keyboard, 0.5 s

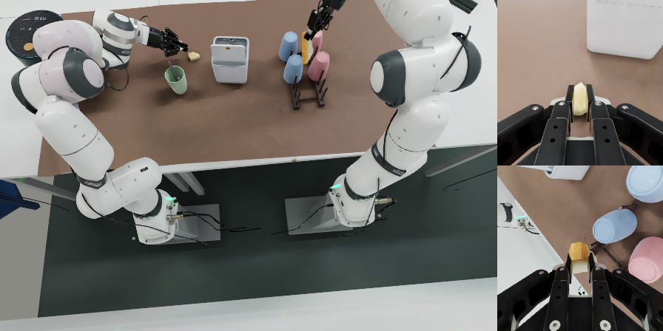R 210 850 739, -46 78 -42, 59 62 51, 23. L -281 1027 837, 81 57 10, 13 -1 -99, 16. Camera 1098, -1 96 29, 100 1 0

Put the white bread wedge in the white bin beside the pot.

R> a53 r3 w23 i7 q5 j6 x23
